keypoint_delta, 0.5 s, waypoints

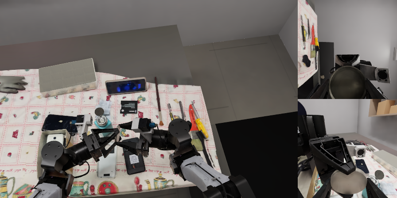R -86 742 274, -99 1 11, 11 2 99, 55. L -101 742 272, 88 1 47, 0 -100 2, 55. Camera 958, 0 88 47, 100 0 0

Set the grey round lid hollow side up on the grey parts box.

R508500498498500483501503517 L500501502499508501499496500
